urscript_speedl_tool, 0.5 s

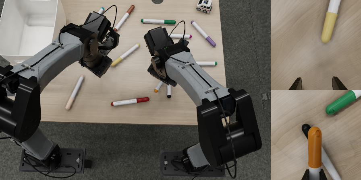R 104 802 314, 12 97 21, 85 1 -53, 14. L -126 799 339, 7 99 9, 80 0 -60, 44. Camera 855, 0 95 31, 100 0 0

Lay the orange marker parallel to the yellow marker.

speedl(in_tool([-0.070, -0.157, 0.004, -0.14, -0.15, 0.26]), a=5) # right
rq_move(230) # right
speedl(in_tool([-0.164, -0.055, -0.019, 0.00, -0.22, -0.37]), a=5) # left
rq_move(129) # left
